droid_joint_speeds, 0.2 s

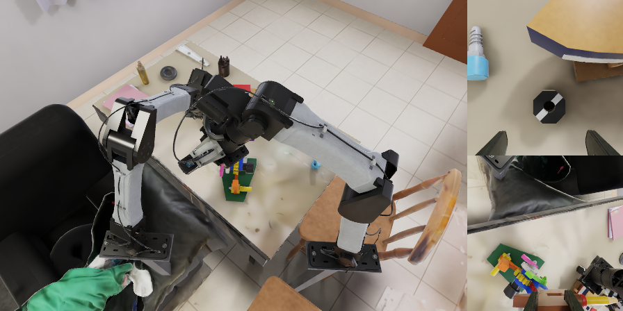R joints 68 105 126 -82 -2 -67, 153 76 310, 16 46 -87, 67 60 44, 23. L joints -20 120 89 -29 -6 -11, 486 147 64, 50 -7 -87, -13 -99 1, 66. Camera -189 0 857, 53 3 -85, 5 -100 -1

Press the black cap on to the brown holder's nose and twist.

[0.00, 0.00, 0.00, 0.00, 0.00, 0.00, 1.00, 0.00, 0.00, 0.00, 0.00, 0.00, 0.00, 0.27]
